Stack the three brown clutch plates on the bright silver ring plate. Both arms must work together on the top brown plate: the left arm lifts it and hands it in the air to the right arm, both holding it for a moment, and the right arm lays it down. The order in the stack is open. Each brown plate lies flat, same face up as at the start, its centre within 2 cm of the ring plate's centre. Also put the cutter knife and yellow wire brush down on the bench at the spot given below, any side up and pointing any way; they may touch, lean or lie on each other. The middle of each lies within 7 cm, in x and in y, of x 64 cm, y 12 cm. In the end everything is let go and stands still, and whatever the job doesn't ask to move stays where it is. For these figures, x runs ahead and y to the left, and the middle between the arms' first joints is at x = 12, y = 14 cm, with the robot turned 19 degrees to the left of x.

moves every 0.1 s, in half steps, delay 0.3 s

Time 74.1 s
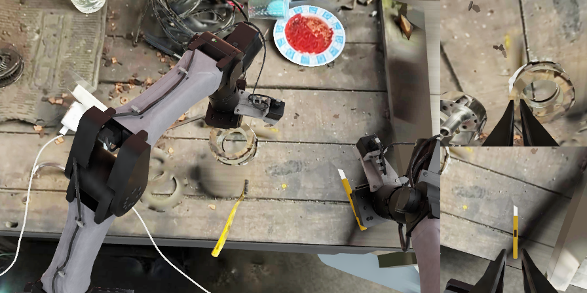C570 R568686293490595531596501529025 L507698338516599495479499402011

L500508496500496504490
L500508496500496504490
L498508494498496506490
L500504496500496504490
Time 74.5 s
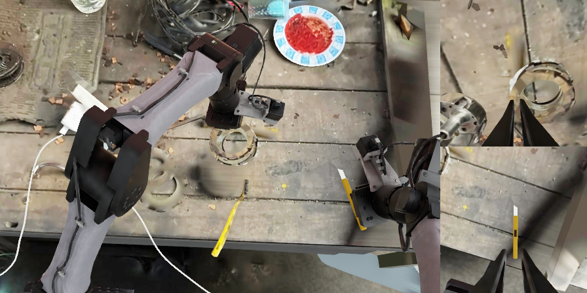C570 R568686293490595531596501529025 L508699338517598496479499402011

L500504496
L500504496
L500504494500498506490
L500502494
L500502494
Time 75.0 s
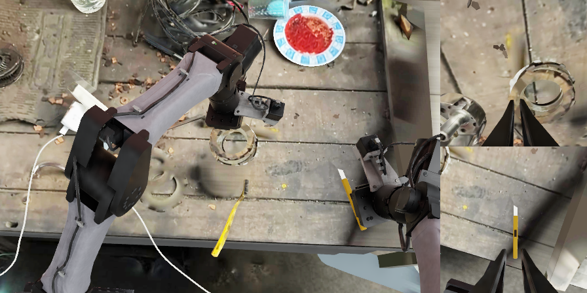C570 R568686293490595531596501529025 L508699338517598496479499402011

L500502494
L500502494
L500502494
L500502494
L498502496
L496502496
L496502496
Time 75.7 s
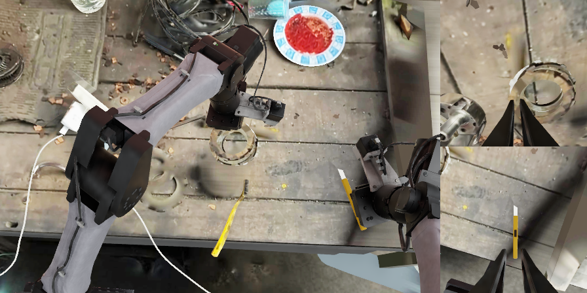C570 R568686293490595531596501529025 L508699338516599497479500402011

L496502496
L498502496
L498502496
L498502496
L498502496
L498502496
R500500500500500500515 L498496498498498502514
R500500500500500500515 L498490498498498502514
R500500500500500500509 L498458498498498500512
L500424500
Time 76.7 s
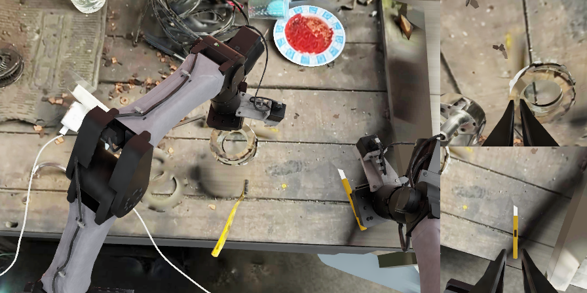C570 R568686293490595531596501529032 L508699338515599497480500402012

R502526502 L484396497500490498500
R502550506 L461388488500482498500
R502568506500502500500 L419400470498462496500
R505570512 L392390465504446490500
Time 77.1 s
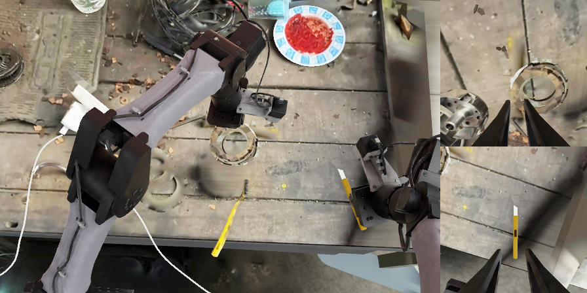C570 R568686293490595531596501529040 L509692339516599498481501402024

R507552520508502498500 L371388470509432486500
R509538524510502496500 L377392489517426481500
R509530524510502496500 L388408493519424479500
R509530520508502498500 L391420489517426481500
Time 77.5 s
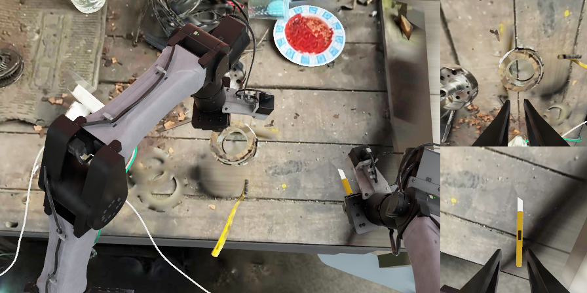C570 R567696291488596527596504528040 L493682330514599495502495400024

R507528516506502498500 L389424487515426481500
R505526512 L387420487517426481500
R505518512 L389422485517428483500
R504512510 L391424481515430483500
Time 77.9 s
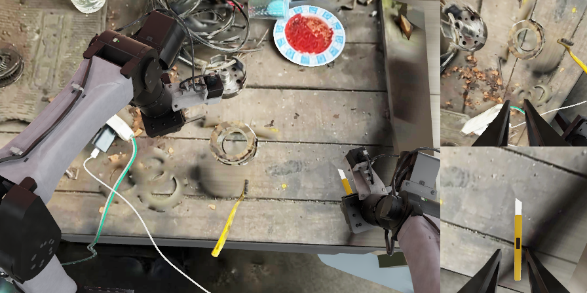C570 R567700292489595529596502528040 L473672326518598505539498408024

R502512506 L409434484513442485500
R502512504 L423446481511450487500
R502512504 L455466482508470492500
R502512502 L479478485504484494500
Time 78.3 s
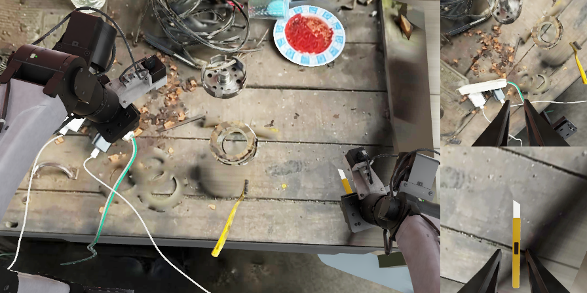C570 R568701294490595531596501528040 L455662324520596519569500428024

R502512502 L492482490504492494500
R502512502 L494484492506496496500
R502512502 L494482494506496496500
R502512502 L496482494506496496500
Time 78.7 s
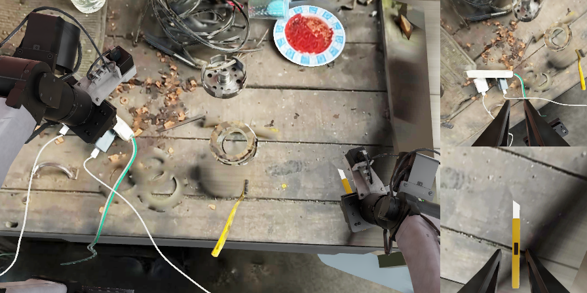C570 R568701294490595531596501528040 L450660322519596522577499436024

R500512500 L494482494506496496500
R500512500 L494482494506498496500
R500512500 L494482494508498496500
R500512500 L496482496508498496500
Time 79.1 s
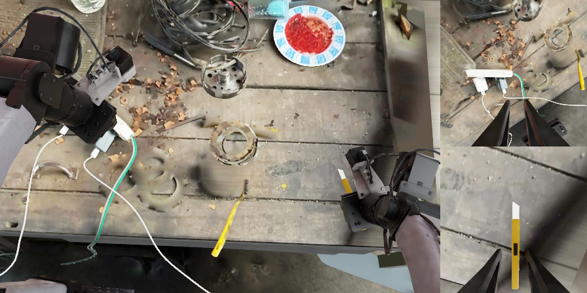C570 R568701294490594531596501528040 L450660322519596522578499437024

R500512500 L496482496508498496500
R500512500 L494482496508498496500
R500512500 L494482496508498496500
R500512500 L496482496508498496500
R500512500 L496482496508498496500
R500512500 L494482496508498496500
R500512498 L494482496508498496500
R500512498 L496482494508498496500
R500512498 L496482496508498496500
R500512498 L494482496508498496500
R500512498 L494482496508498496500
R500512498 L494482496508498496500
R500512498 L494482496508498496500
R500512498 L496482496508498496500
R500512498 L498482496506498496500
R500512498 L500486496504500496500
R500512498 L502490498
R500512498 L502492498
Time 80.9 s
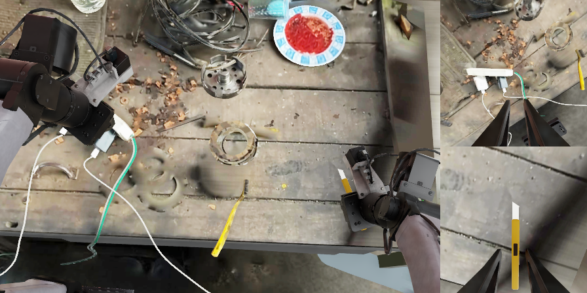C570 R568701294490594531596501528040 L449659322519595523578500438024

R500512498 L502490500
R500512498 L502490500
R500512498498502500460 L502490500
R500512498498502500460 L504490500
R500512494496502500483 L504490500
R500512494496502500490 L504492500
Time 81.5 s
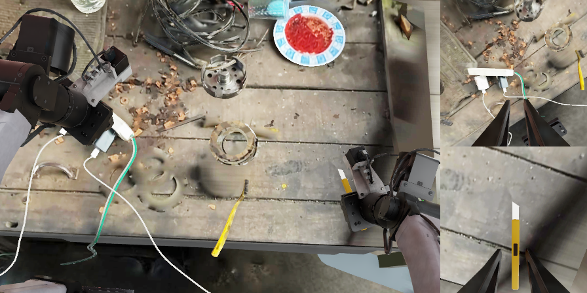C570 R568701295490594532596501528018 L449659322519595523578500438024

R500512494496502500490 L504490500
R500512494496502500490 L504490500
R500512494 L502492500
R500512494 L502492500
R500512494 L504492500
R500512494 L504492500
R500512494 L504492500
R500512494 L504492500
R500512494 L504492500
R500512494 L504492500
R500512494 L502492500
R500512494 L502492500
R500512494 L502494500
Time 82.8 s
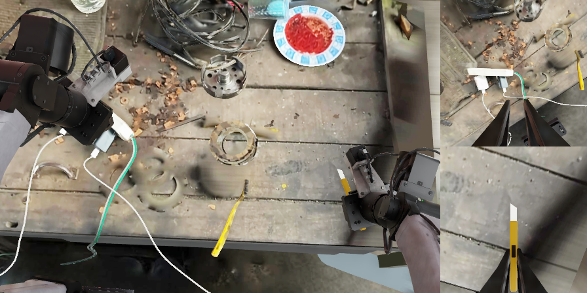C570 R568701295490594532596501528011 L449659322520595523578499438024

R500512494 L500496500
R500512494 L500496500
R500512494 L500496500
R500512494
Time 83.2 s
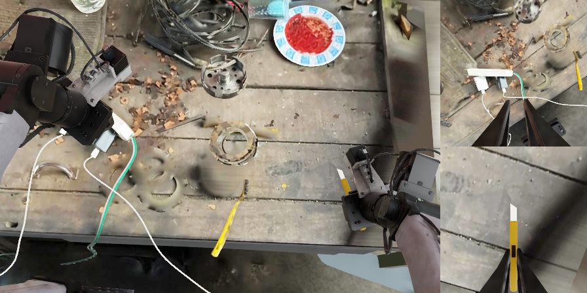C570 R568701295490594532596501528011 L449658321521595524578499438024

R500512494
R500512494
R500478494
R500446496
R497412514496506500490
R494382538502512498490
R483402575502534496490
R468440594498554498490
R465478608494572500490
R473496617492582500490
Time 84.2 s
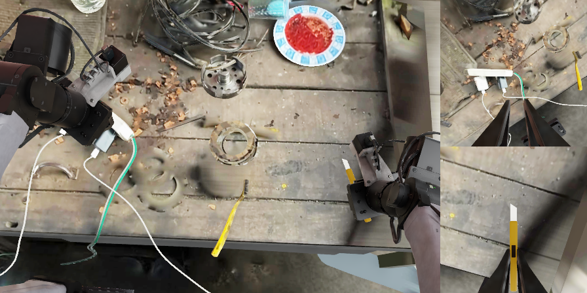C570 R568690300491594533597501525011 L449658321521595524578499438024

R482490631500588496490
R484478645508590494490
R482478645510588494490
R482484637508586494490
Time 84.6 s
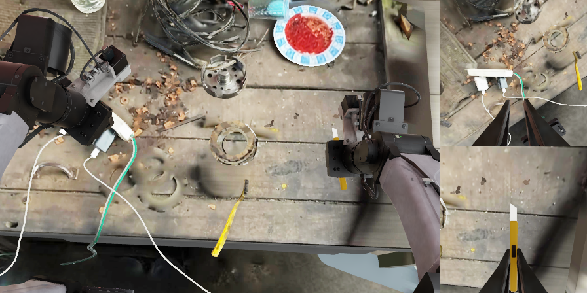C570 R558689318499596528600503495011 L449658321521595524578499438024

R488512599502572494490
R495538564500560492490
R505550524498540492490
R508546508498526490490
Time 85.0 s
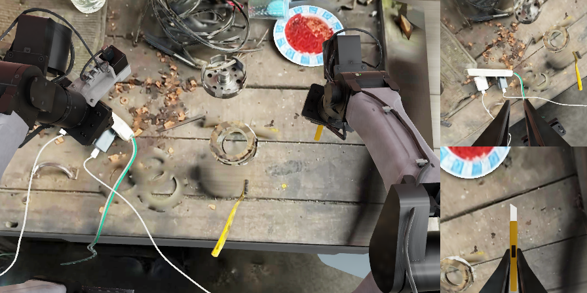C570 R553689343510595531591504459011 L449658321521595524578499438024

R510528506502514492490
R508522508504508492490
R506522506504506492490
R506522506504504492490
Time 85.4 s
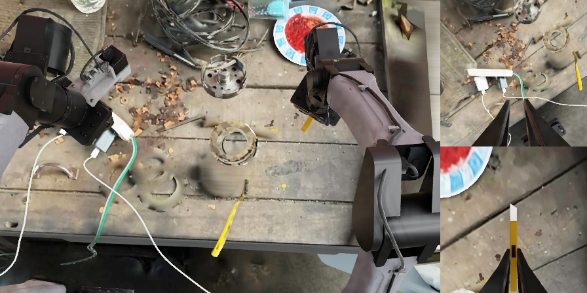C570 R553697345515596525584502445011 L449658321521595524578499438024

R506516506502504490490
R506510508504502490490
R504506508504502490490
R504502508504502492490
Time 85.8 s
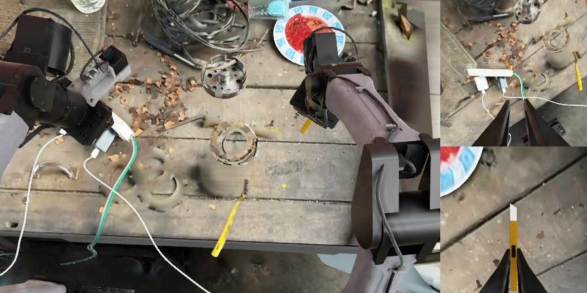C570 R553699345515596525583502444011 L449658321521595524578499438024

R504502506502502492490
R504502504502502492490
R504502504502502492490
R504504504502502492490
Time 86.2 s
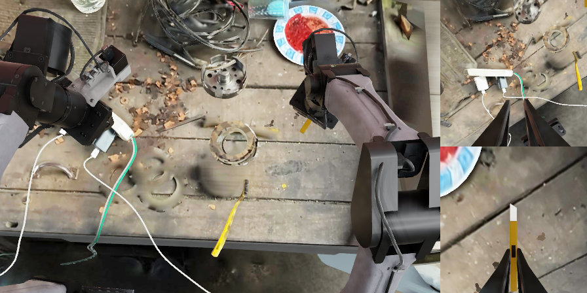C570 R553700345515595526583502444011 L449658321521595524578499438024

R504502504502502492490
R504504504502502492490
R504502504502502492490
R504502504502502492490
R504504504502502492490
R504504504502502492490
R504502504502502492490
R504502504500502492490
R504504502500502492490
R504502502500502492490
R504502504502502492490
R504502502500502492490
R504502502500502492490
R504502502500502492490
R504502502500502492490
R504502504500502492490
R504502504502500492490
R502500504
R502496504
R502496504
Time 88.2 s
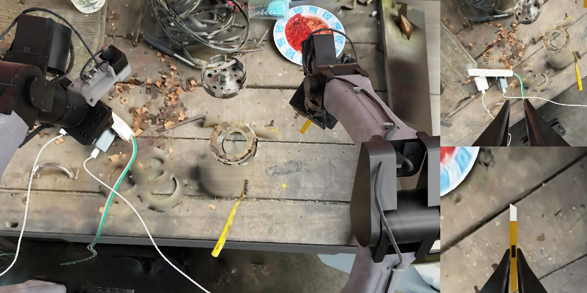C570 R553701345517595526583501444011 L449658322521595524578499438024

R502496504
R500496504
R500476502502500498514
R498454500502500498511
R489418486502500498509
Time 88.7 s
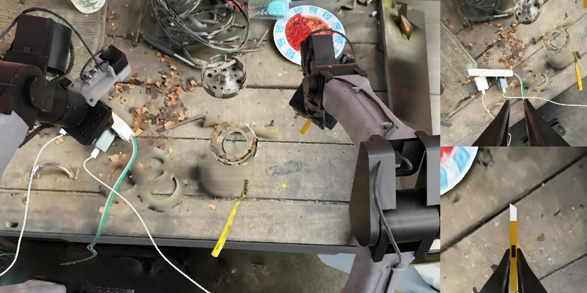C570 R553701345518595526582500443011 L449658322521595524578499438024

R479384477
R453386442504494498500
R432400411506492500500
R421434381502490498500
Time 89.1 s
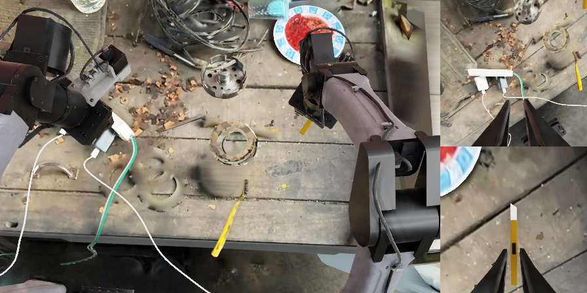C570 R552697344518595525583499444022 L449658322521595524578499438024

R420466363496492498500
R424480367496494498500
R428478371498496498500
R428474375500498498500
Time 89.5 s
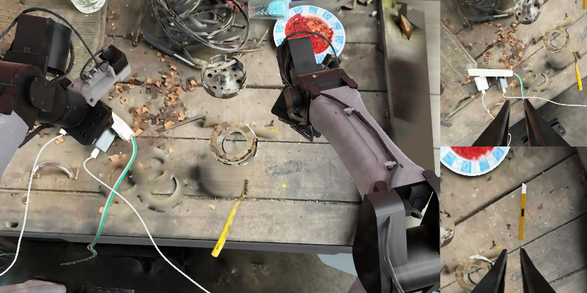C570 R538686330516594529587501451022 L449658322521595524578499438024

R430472377502498498500
R432476375502500498500
R438478373500502498500
R445488378500502496500
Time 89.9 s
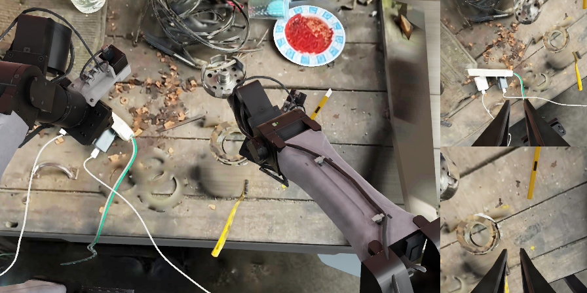C570 R522685312513594530591501458022 L449658322521595524578499438024

R451498384500504496500
R472512407500506494500
R487518429500506494500
R508512460500508494500
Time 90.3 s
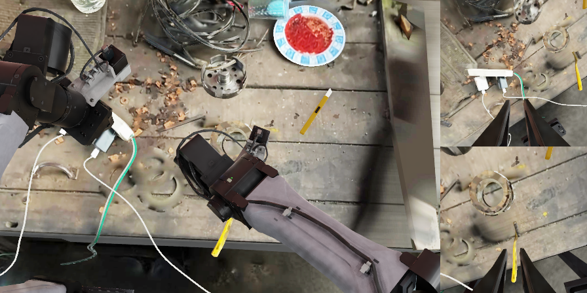C570 R506684293510594531594502465022 L449658322521595524578499438024

R517504481500508494500
R520500493500508494500
R520498493500504494500
R520498493500504494500
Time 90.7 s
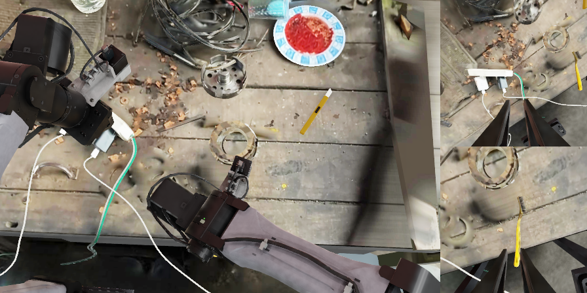C570 R502687285510594531593502464022 L449658322521595524578499438024

R520498493500502492500
R520498493500502492500
R520498493500500492500
R520498493500500492500
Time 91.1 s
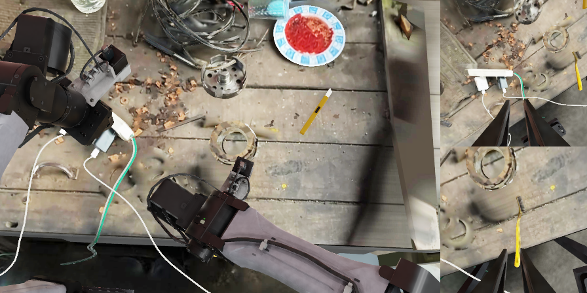C570 R502687285510594531592503462022 L449658322521595524578499438024

R520498493500500492500
R520498493500500492500
R520498493500500492500
R520498493498500492500
R518498493498500494500
R514498493
R514498493
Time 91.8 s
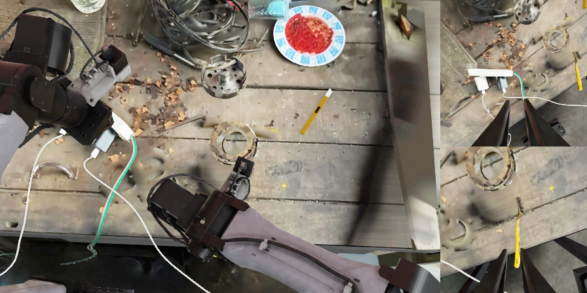C570 R503687285511594532592502462022 L449658322521595524578499438024

R514496493
R514496493
R512496493
R512496493
R512496493
R512496493
R512496493
R512496495
R508496496
R506496498
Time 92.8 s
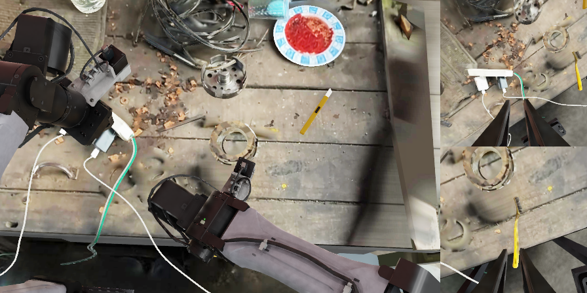C570 R503687284512594531592501462022 L449658322521595524578499438024

R504496500
R502496500
R502494500
R502494500
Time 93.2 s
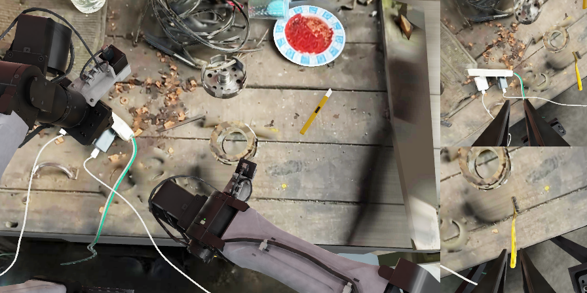C570 R504687284513594530592499462022 L449658322521595524578499438024

R506516504502500500522
R510538506502502502522
R508552510502502502512
R497552516504502508500
R485542523506502510500
R485540523504502508500
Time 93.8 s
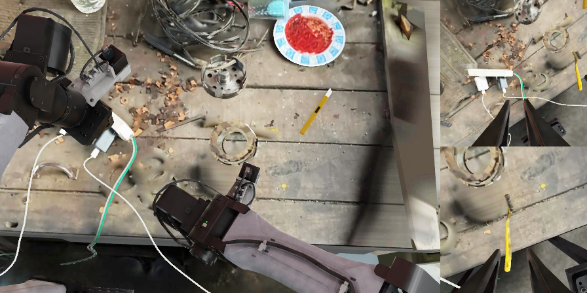C570 R508692282517594529592495462043 L449658322521595524578499438024

R483536521504500508500
R485534521504500508500
R487530519504500506500
R487526517
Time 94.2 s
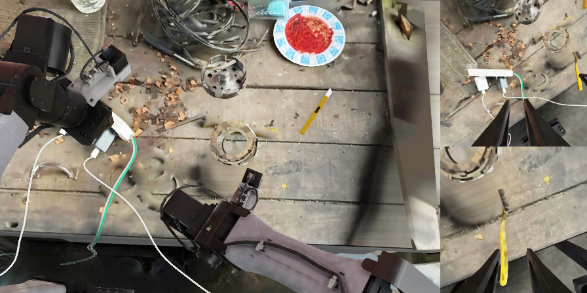C570 R508698282516594529592497461044 L449658322521595524578499438024

R489520517
R489514515
R491510514
R493510514
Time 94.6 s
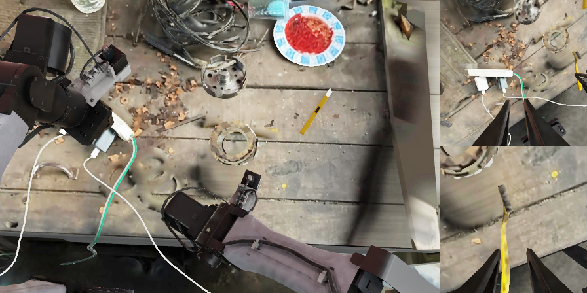C570 R508701282515594530592498461044 L449658322521595524578499438024

R493510514
R493510512
R493510512
R493510512
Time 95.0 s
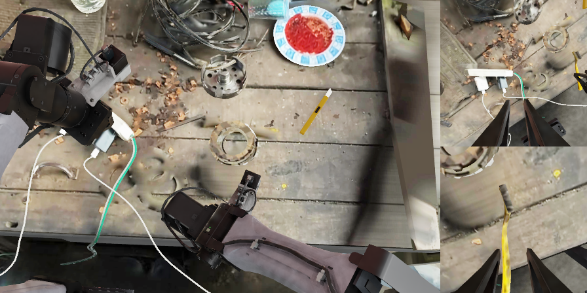C570 R507701283514594530592499461044 L449658322521595524578499438024

R493508514
R493510512
R495508512
R494508510
R496508510500500502460
R496508510500500502460
R498506508500500500479
